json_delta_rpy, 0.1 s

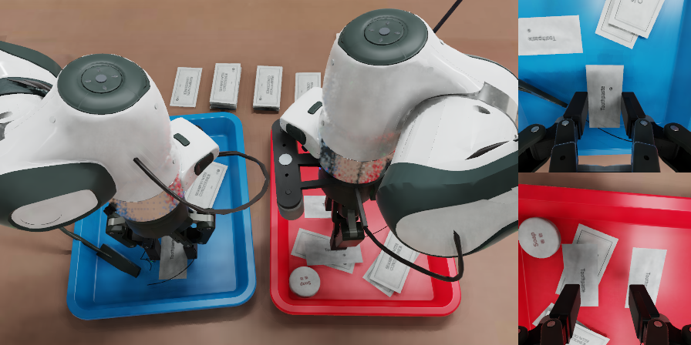R 298 -111 50, -1 -1 -100, 100 5 -1, 48. L 263 125 39, 0 0 -100, 3 -100 0, 38. Camera -3 -5 702, 51 1 -86, 0 -100 -1

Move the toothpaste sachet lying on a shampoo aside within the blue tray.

{"right": {"position": {"x": -5.3, "y": 0.2, "z": -4.5}, "grip": 0.59}, "left": {"position": {"x": 0.2, "y": -0.1, "z": -3.8}, "grip": 0.34}}
